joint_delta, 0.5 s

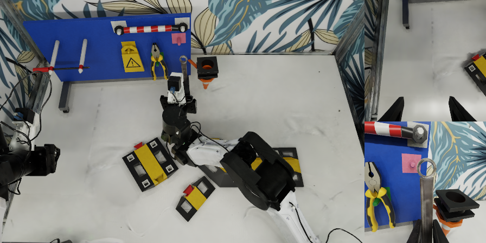R joints 46 136 84 58 57 -10, 500 11 171, 98 -19 3, -19 -98 9, 14. L joints 19 57 58 -57 12 16, 252 357 218, 57 -1 -82, -1 -100 0, 58. Camera -10 -2 861, 48 2 -88, 1 -100 -2

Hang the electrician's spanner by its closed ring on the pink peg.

R477554578532432513486 L500500500500500500501
